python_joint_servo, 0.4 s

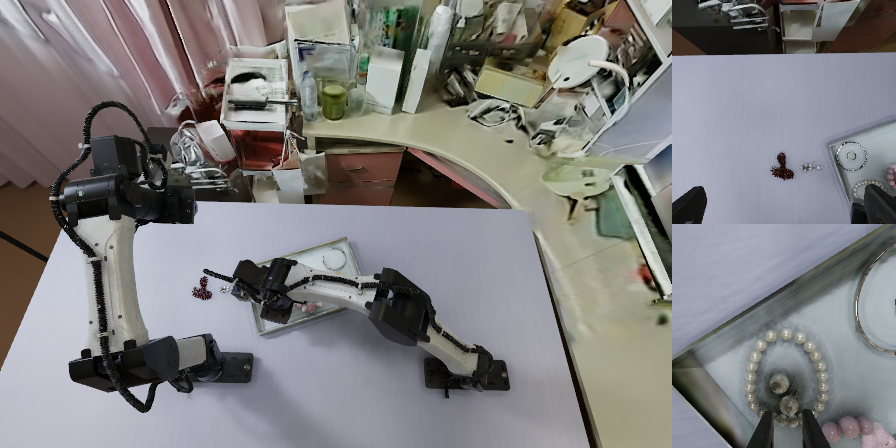R joints 73 135 112 -60 -1 -7, 143 156 39, 2 13 -99, 98 -18 0, 18. L joints 13 77 97 -83 5 12, 276 361 313, 47 2 -88, 1 -100 -2, 94. Camera -107 14 967, 48 0 -88, 3 -100 1
right.servo_j([1.269, 2.350, 1.962, -1.048, -0.019, -0.122])
right.gripper.move(0.018)
left.servo_j([0.232, 1.337, 1.693, -1.445, 0.087, 0.213])
left.gripper.move(0.094)

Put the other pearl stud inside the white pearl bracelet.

right.servo_j([1.227, 2.127, 1.940, -1.179, -0.036, -0.164])
right.gripper.move(0.049)
